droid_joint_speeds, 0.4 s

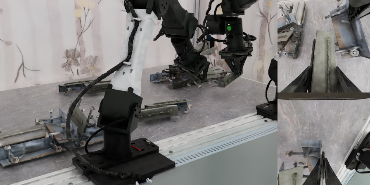R joints 12 79 51 -67 7 82, 193 -294 92, -7 -15 -99, -95 -30 11, 9. L joints -60 119 86 -19 11 25, 254 -159 87, 16 -60 -78, -99 -9 -13, 56. Camera -628 649 401, 80 -51 -30, -54 -84 0

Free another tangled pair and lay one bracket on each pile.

[-0.05, -0.20, -0.10, 0.01, -0.03, -0.08, 1.00, 0.09, 0.05, 0.05, -0.01, 0.16, 0.04, 0.84]
